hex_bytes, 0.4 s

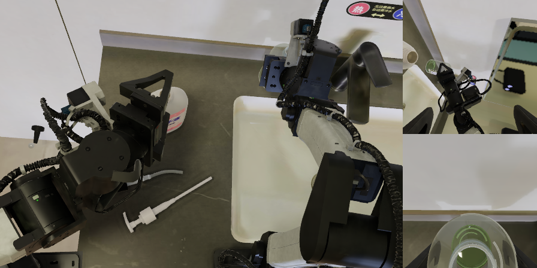R 263 771 428, 2 65 76, 100 0 -3, 70. L 7 579 248, 50 24 83, 1 -96 27, 93. Camera 851, 10 94 32, 99 -11 0

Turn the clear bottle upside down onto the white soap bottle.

87A80176C81F7F2826B1F800800800800800800015
